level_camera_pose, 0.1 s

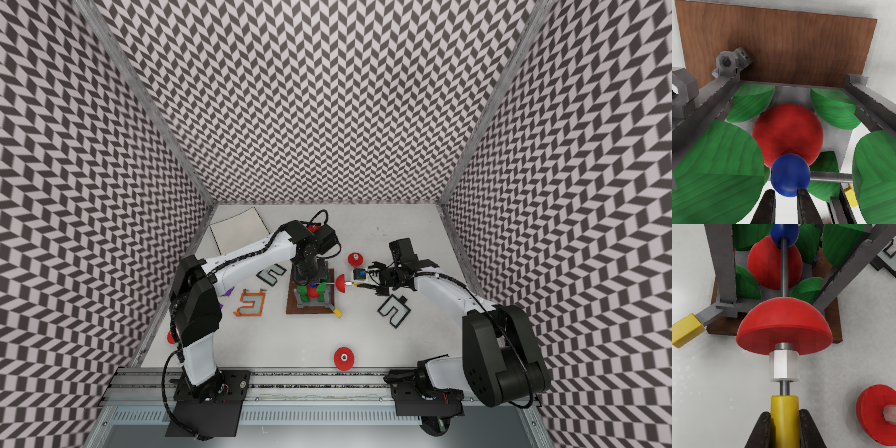R 75 696 316, -73 67 15, -1 -24 97, 15. L -86 679 313, 1 100 3, 99 -2 11, 12. Camera 799, -1 77 63, 100 1 0
R519674329427567515499476597015 L479670328501600503599498511012

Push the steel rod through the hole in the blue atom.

R517674330427567516499475597000 L479671329502600504599497511012
